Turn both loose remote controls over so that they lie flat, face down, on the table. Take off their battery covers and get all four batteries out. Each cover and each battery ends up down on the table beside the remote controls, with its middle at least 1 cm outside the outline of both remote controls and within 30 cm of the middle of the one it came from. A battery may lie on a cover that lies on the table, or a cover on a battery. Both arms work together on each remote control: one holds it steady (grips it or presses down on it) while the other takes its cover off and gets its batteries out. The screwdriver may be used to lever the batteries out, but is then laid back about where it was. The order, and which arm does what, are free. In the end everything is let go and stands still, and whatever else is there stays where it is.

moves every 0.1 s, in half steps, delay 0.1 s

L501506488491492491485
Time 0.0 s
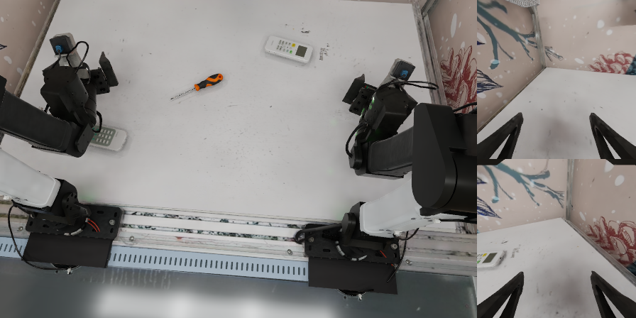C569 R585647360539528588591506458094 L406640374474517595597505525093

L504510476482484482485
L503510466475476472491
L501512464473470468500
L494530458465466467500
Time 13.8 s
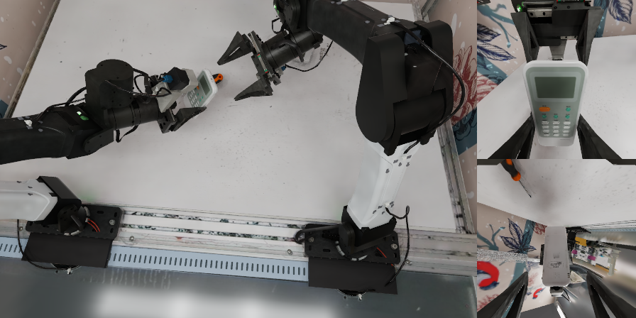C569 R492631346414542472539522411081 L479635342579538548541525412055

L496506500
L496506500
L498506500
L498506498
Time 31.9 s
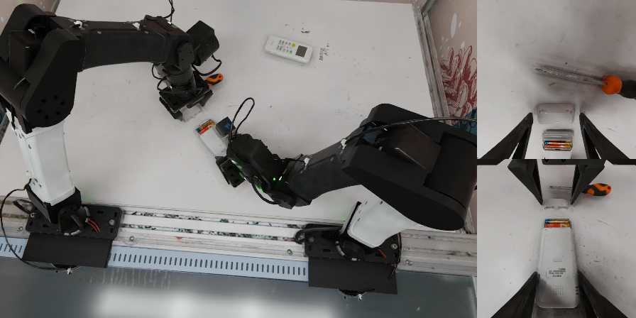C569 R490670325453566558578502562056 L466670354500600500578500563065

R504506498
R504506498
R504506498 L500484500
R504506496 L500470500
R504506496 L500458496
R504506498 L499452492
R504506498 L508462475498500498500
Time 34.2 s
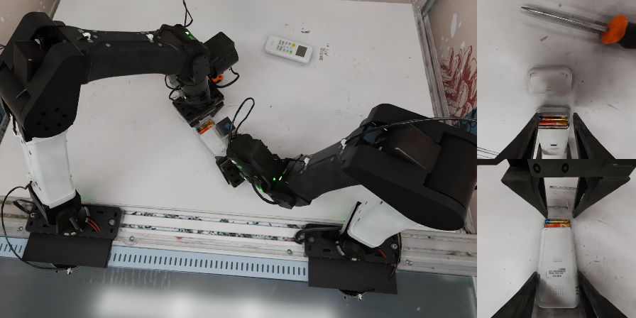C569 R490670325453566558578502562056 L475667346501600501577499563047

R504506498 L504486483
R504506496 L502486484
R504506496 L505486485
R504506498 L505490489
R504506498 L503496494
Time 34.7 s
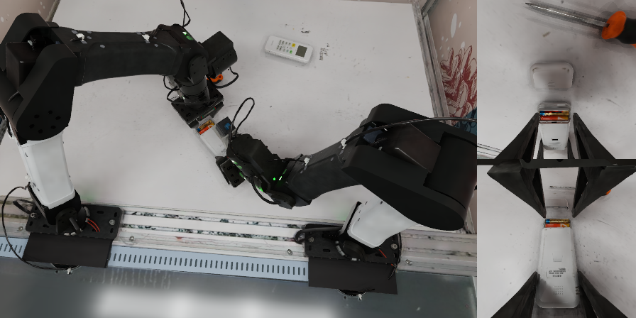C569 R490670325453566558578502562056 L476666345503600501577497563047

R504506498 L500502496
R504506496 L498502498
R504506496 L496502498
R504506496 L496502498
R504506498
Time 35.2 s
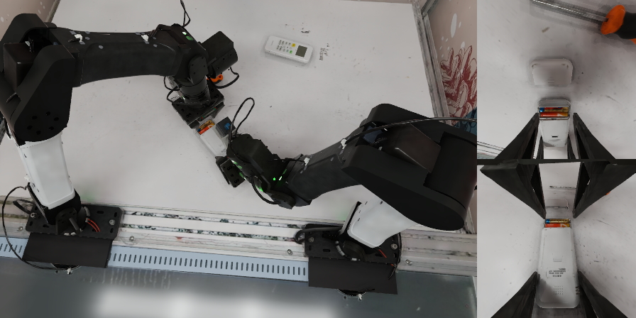C569 R490670325453566558578502562056 L476665344503600500578497563047

R504506498
R504506498
R504506496
R504506496 L500500500
R504506496 L502504500
R504506498 L502506498
R504506498 L500508498
R504506498 L500508498498500502500
R504506496 L502508500
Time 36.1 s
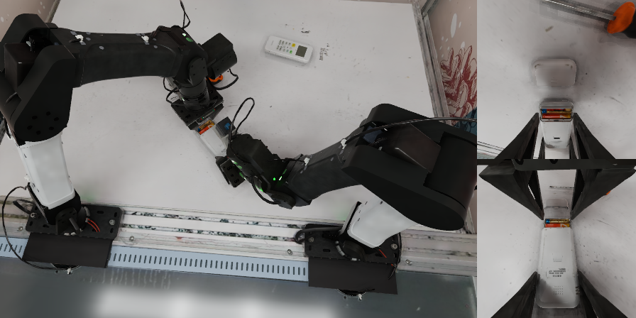C569 R490670325453566558578502562056 L475666343502600500577498563047

R504506496 L504508502
R504506496 L502510500
R504506498 L502512500498500502500
R506506497 L502516500
R504506498 L502518500
R504506498 L502518498496500504500
R504506496 L502518498
R504506496 L500518498
R504506496 L500518500
R504506498 L500518498
R504506498 L502516500
R504506498 L502508500
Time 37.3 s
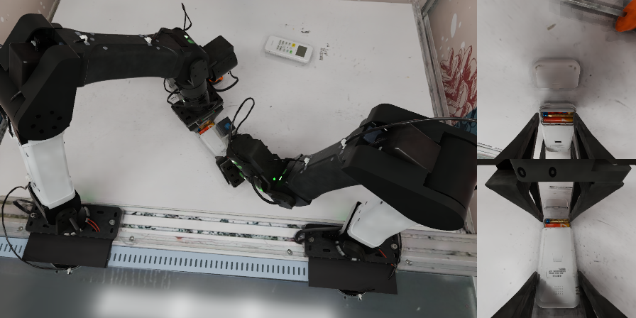C569 R490670325453566558578502562056 L475667343501600499577500563047

R504506498 L502508500
R504506498 L502508500
R504506496 L502506500
R504506496 L500506500
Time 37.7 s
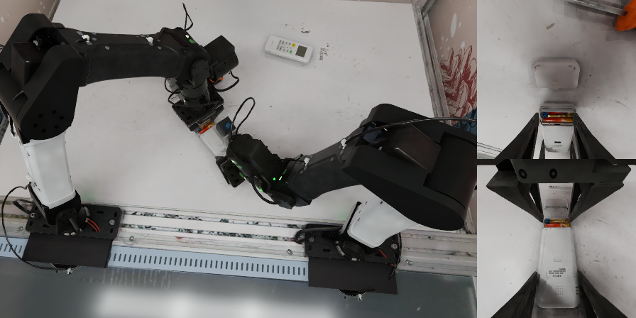C569 R490670325453566558579502562056 L475668343501600498577500563047

R504506496 L500506500
R504506498 L500506500
R504506498 L500506500
R504506498 L500506500
R504506496 L500506500
R504506496 L500504500
R504506496 L498504500
R504506498 L498504500
R504506498 L500504500
R504506498 L500504500500500500489
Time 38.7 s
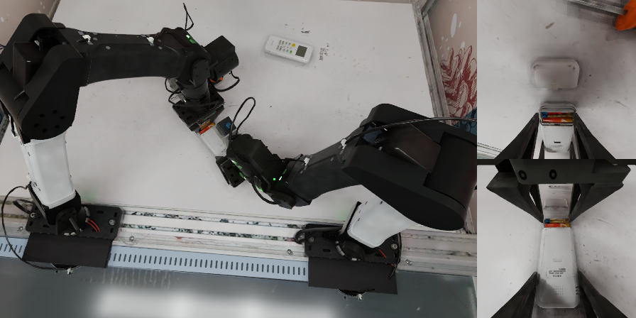C569 R490670325453566558579503561056 L475668343501600498577500563047

R504506496 L500504500500500500489
R502506496 L496504496500500502494
R504506496500496496490 L496504496
R504506498500496496490 L496504498
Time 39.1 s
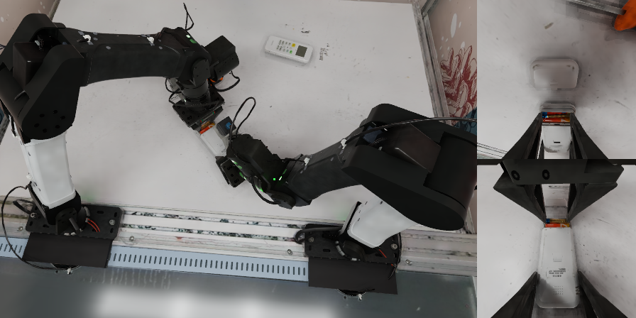C569 R490670325453567558579503561056 L476668343501600499577500563038

R504506498500496496490 L496504498
R502506496500496496490 L496504498
R502506496500496496490 L496504498
R502506496500496496490 L496504498
R502506496500496496490 L496504498
R502506496500496496490 L496504498
R502506496500496496490 L496504498
R502506496500496496490 L496504498
R502506496500496496490 L496504496
R504506496500496496490 L496504498
R502506496500496496490 L496504498
R502506496500496496490 L496504496
R502506496500496496490 L496504498
R504506496500496496490 L496504498
R504506496500496496490 L496498498
R502506496500496496490 L496490498
R502506496500496496490 L498486498500500500509
R502506496500496496490 L500480500500500500509
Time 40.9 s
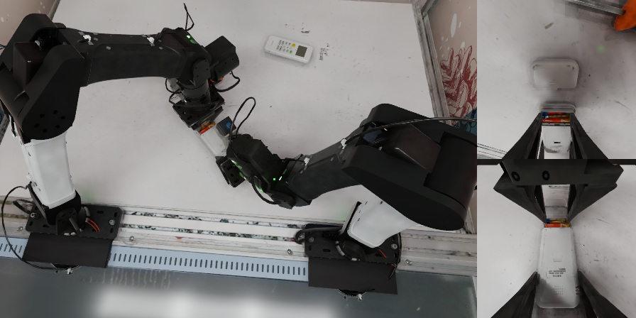C569 R490670325453567558579503561056 L475668343501600499577501563039

R502506496500496496490 L500480502502500498507
R504506496500496496490 L507480505505500493500
R504506496500496496490 L507480507507500491500
R502506496500496496490 L509482509509500491500
R502506496500496496490 L507480507507500491500
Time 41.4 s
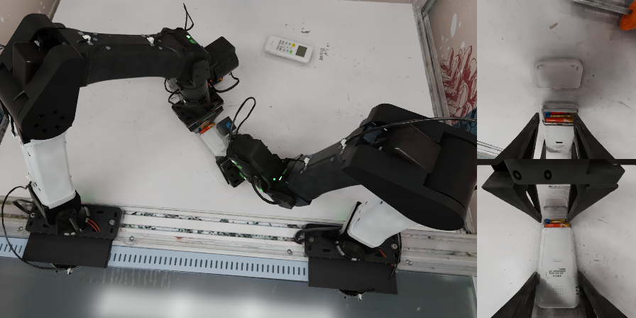C569 R491670325453566558579503561056 L475668343500600498577501563046

R502506496500496496490 L507480507507500491500
R504506496500496496490 L507480507505500493500
R502506496500496496490 L507480507505500493500
R502506496500496496490 L507480507505500493500
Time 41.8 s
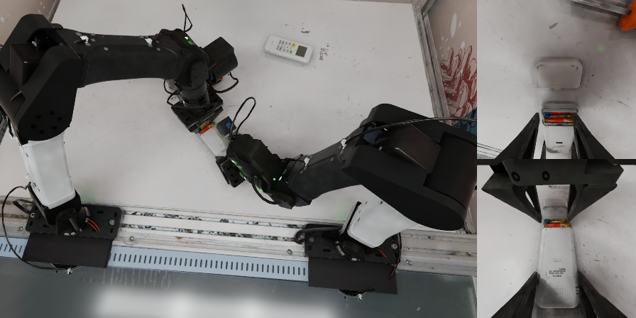C569 R491670325453566558579503561056 L475668343501600499577500563046

R502506496500496496490 L507482507505502493500
R504506496500496496490 L505482506504500496500
R504506496500496496490 L502482502
R504506496500496496490 L500484502
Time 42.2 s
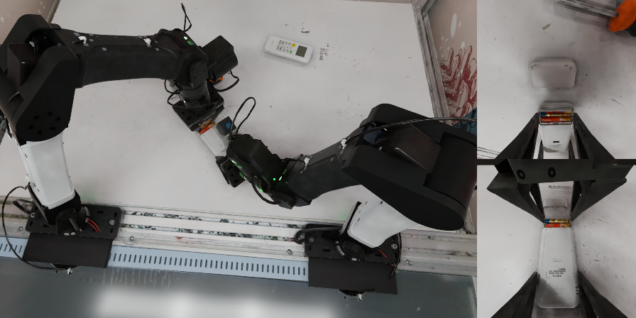C569 R490670325453566558579503561056 L476667344503600501577497563047

R502506496500496496490 L500488500
R502506496500496496490 L498492500
R502506496500496496490 L500494500
R502506496500496496490 L500496502
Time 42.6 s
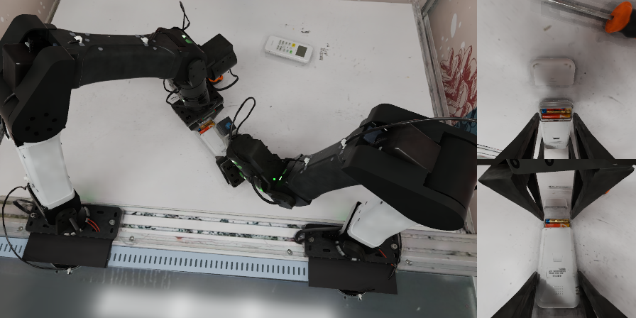C569 R490670325453566558579503561056 L476666343503600501577497563047

R502506496500496496490 L502496504
R504506496
R504506496
R502506496
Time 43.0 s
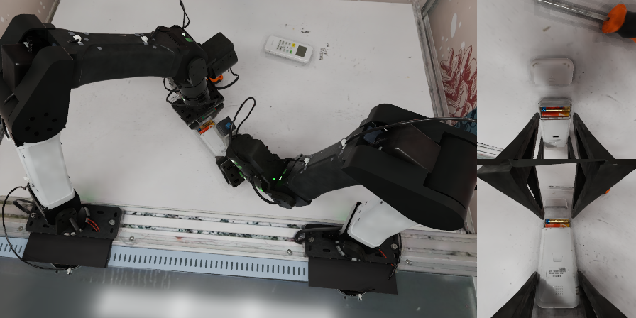C569 R491670325453566558579503561056 L476665344503600501577496563047

R502506496
R502506496 L502502502498502502500
R504506496 L504500504498504502500
R504506496 L502502504498504502500
R502506496 L498510500496504504500
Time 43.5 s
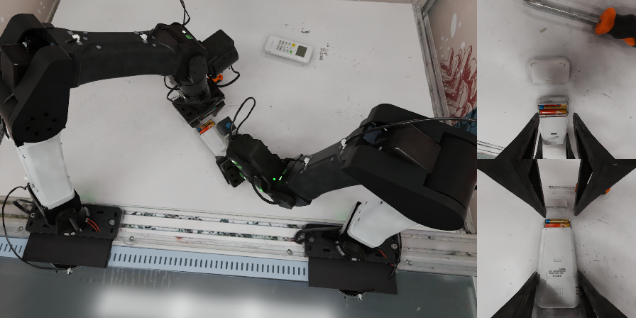C569 R491670325453566558579503561056 L477664344504600502578495563047

R502506496 L494516497496504504500
R502506496 L496516496496504504500
R504506496 L498516496496504504500
R504506496 L498516496496502504500
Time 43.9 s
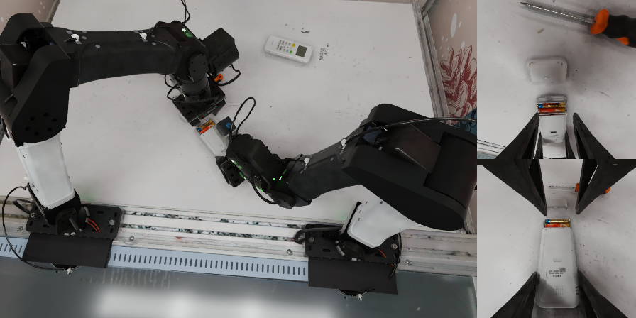C569 R491670325453566558579503561056 L477663344504600502578496562047

R504506496 L498514496
R504506496 L498508498
R502506496
R502506496
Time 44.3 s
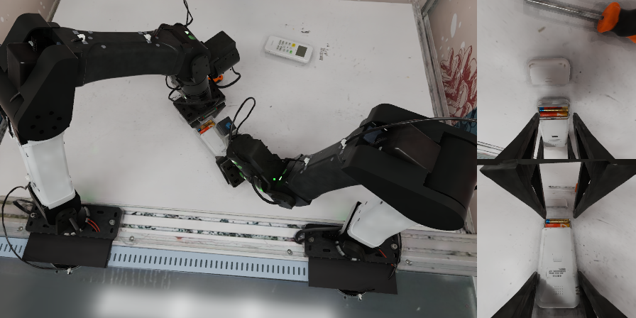C569 R491670325453566558579503561056 L477665344502600500579498562047

R502506496
R502506496
R502506496
R504506496 L498502498
R504506496 L498504498498500502500
R504506496 L498506496
R504506496 L498508496
R504506496 L498510496498500502500
R502506496 L496510498
R502506496 L496512496496500504500
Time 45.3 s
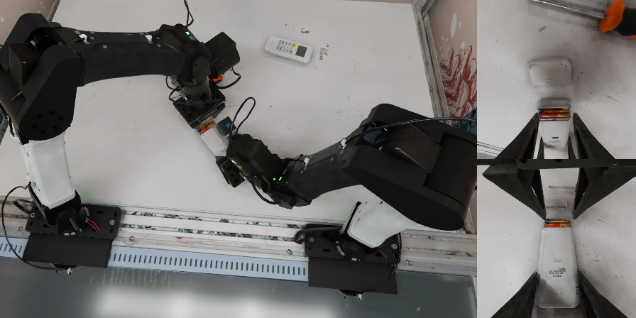C569 R491670325453566558579503561056 L476666344502600500579499562047

R504506496 L496512496
R504506496 L496512496
R502506496 L496508498
R502506496 L498508498498500502500
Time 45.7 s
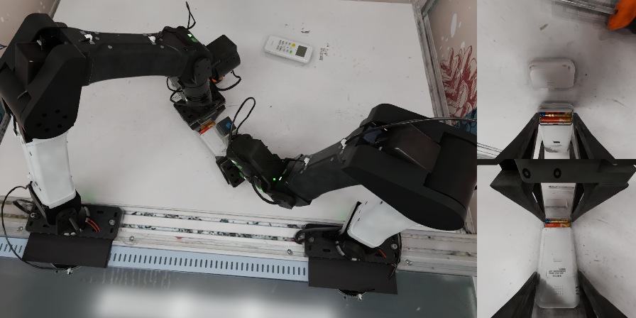C569 R491670325453566558579503561056 L476668344500600499579501562047

R502506496 L498510498
R504506496 L498508498
R502506496 L498506498
R504506496 L498506498
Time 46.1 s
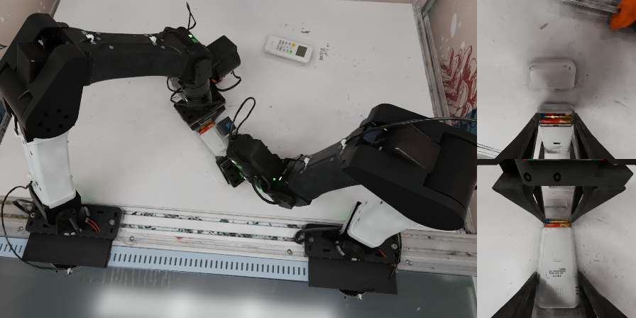C569 R491670325453566558579503561056 L476668344500600498579501562047

R504506496 L498506498
R502506496 L498506498
R502506496 L498506498
R502506496 L498506498
R502506496 L498506498
R502506496 L498506498
R502506496 L498506498
R504506496 L498506498
R504506496 L498506498
R502506496 L498504498
R502506496 L498504498498500502489
R502506496 L498504498498500502489
R504506496 L496504498498500502492
R502506496 L496504498498500502493
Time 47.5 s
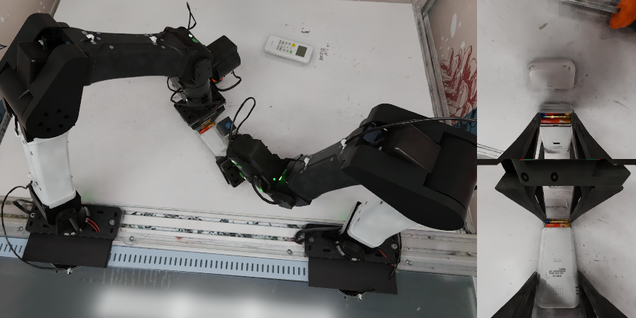C569 R491670325453566558579503561056 L476668344500600498579501562043

R502506496 L496504498498500502493
R502506496 L498504496498500502493
R504506496 L498504496498500502504
R504506496 L498504496
R502506496 L496504498498500502490
R502506496 L496504498
R504506496 L496504498498500502504
R502506496 L498504496
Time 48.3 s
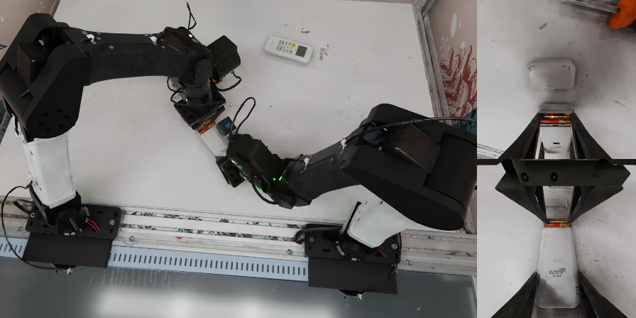C569 R491670325453566558579503561056 L476668344500600498579501562043

R502506496 L498504496
R502506496500496496490 L498504496
R504506496 L496504498
R502506496 L496504498
R502506496 L496504498
R502506496 L498504496
R504506496 L498504496
R504506496 L498500498
R504506496 L496498498
R504506496 L496494498
R504506496 L498492498
R502506496 L498488498
R502506496 L498486496
R502506496 L498480498
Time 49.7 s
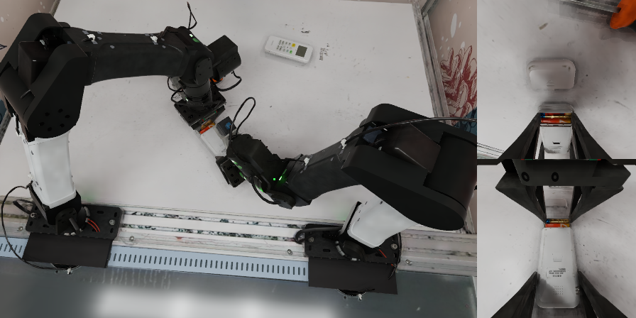C569 R491670325453566558579503561056 L476668344500600498579502562043

R504506496 L498474498
R504506496 L496458498
R502506496 L498444498
R504506496 L485440489
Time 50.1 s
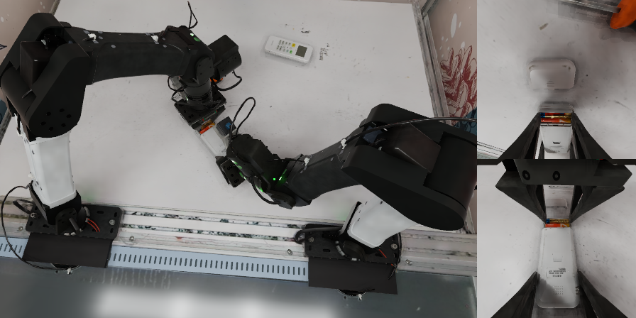C569 R491670325453566558579503561056 L476668344499600497579503562043

R502506496 L472438481
R502506496 L451454467504500498500
R502506496 L435462454506500495500
R504506496 L449466469509498493500
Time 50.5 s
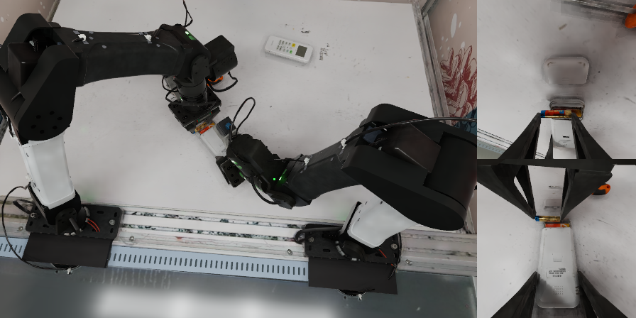C569 R491670325453566558579503561056 L471665339496600494579507561043

R502506496 L462470486513498491500
R502506496 L474476497515498489500
R502506496 L469480495513498491500
R502506496 L478478500513498491500
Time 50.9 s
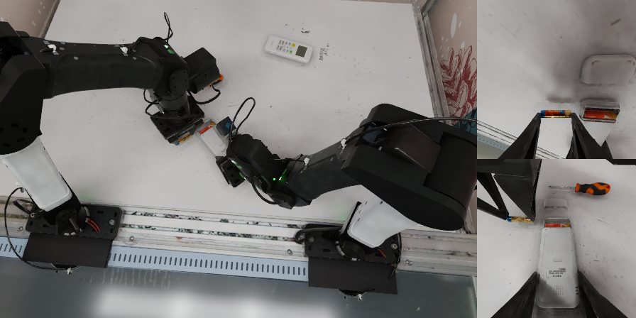C569 R491670325453566558579502561056 L463666332495600494579508561043

R502506496 L491482509515498489500
R502506496 L497488514513498491500
R502506496 L500492516513498491500
R502506496 L502490518513498491500
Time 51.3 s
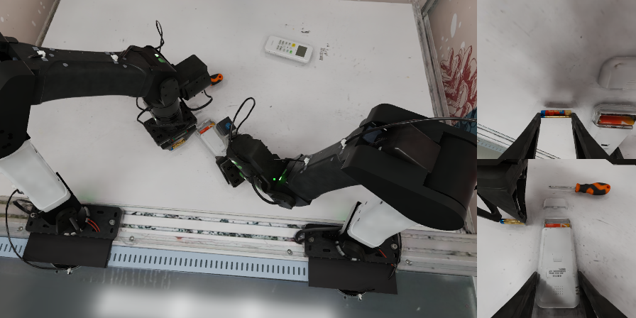C569 R491670325453566558579502561056 L460668330496600495579506561043

R501506494 L504490516511498493500
R501506494 L504490518511498493500
R502506496 L504494516511498493500
R504506496 L504498516509498493500
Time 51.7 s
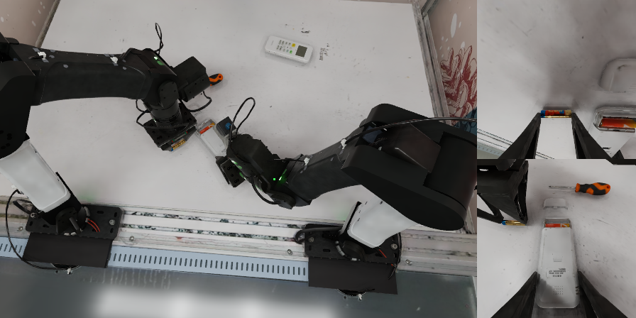C569 R491670325453566558579502561056 L460669330497600496579505561043

R504506496 L502498516510498495500
R502506496 L502498516510498495500
R502506496 L502498516508498495514
R502506496 L502498516508498495500
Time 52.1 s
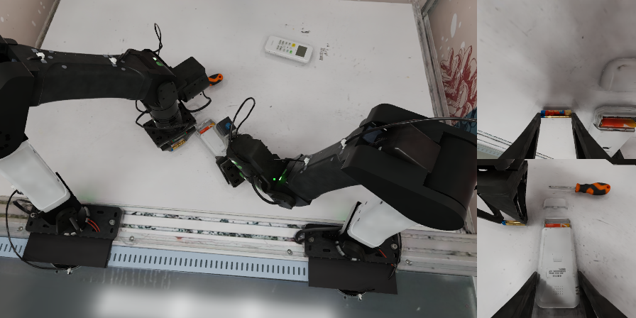C569 R491670325453566558579502561056 L460669330498600496579504561044

R502506496 L502496516508498495500
R502506496 L501488514508498497491
R502506496 L501486512508500497491
R502506496 L501486508506500497494
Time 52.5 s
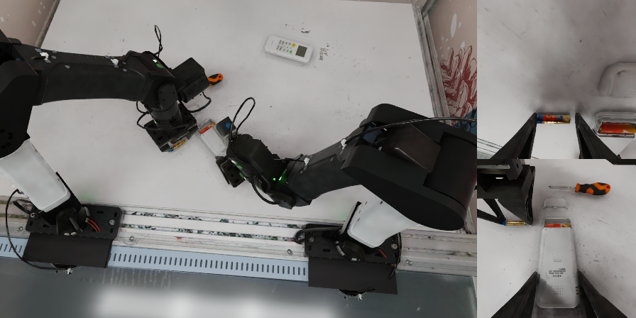C569 R491670325453566558579502562056 L460670332498600498579503562050

R501506494 L503486506
R501506494 L502488504
R502506496 L502492502
R504506496
